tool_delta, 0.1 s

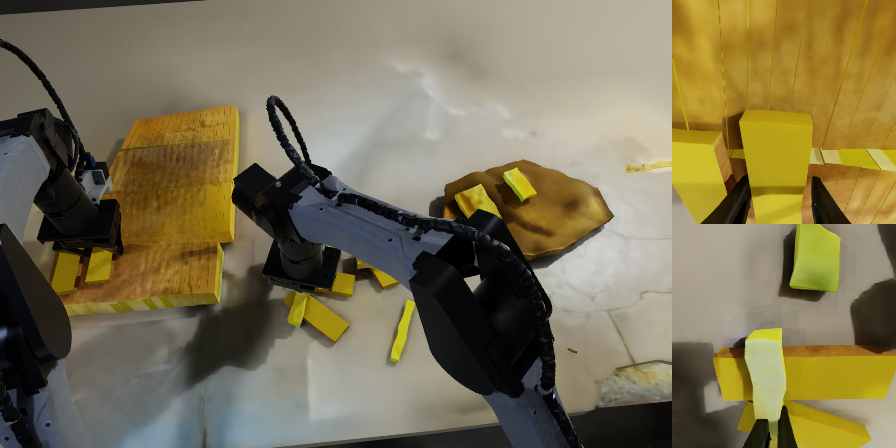R -48 681 313, 0 100 0, 97 0 -22, 8. L -368 654 366, 0 100 -1, 100 0 8, 45. Camera 707, 0 84 54, 100 0 0

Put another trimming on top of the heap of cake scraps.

R501501474500500499499 L501503475501502500501
